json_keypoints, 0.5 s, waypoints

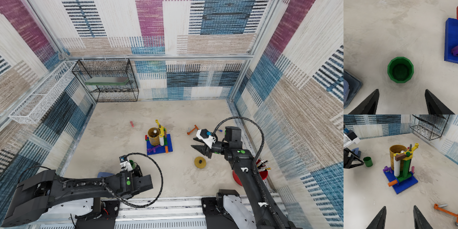R 246 -175 201, 40 84 -37, 91 -42 3, 37. L 166 162 59, 65 24 -72, 35 -94 1, 65. Camera -45 -60 794, 62 -1 -78, -3 -100 -1
{"right": {"points": [197.1, -275.3, 245.2, 219.8, -162.9, 200.0, 271.2, -186.8, 201.9]}, "left": {"points": [87.1, 133.7, 145.0, 180.6, 122.6, 59.3, 150.6, 202.1, 58.4]}}

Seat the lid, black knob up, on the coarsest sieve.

{"right": {"points": [189.0, -309.6, 180.1, 181.3, -242.7, 76.9, 234.7, -259.0, 77.4]}, "left": {"points": [86.9, 134.0, 148.7, 180.6, 124.3, 62.8, 149.1, 204.4, 62.6]}}
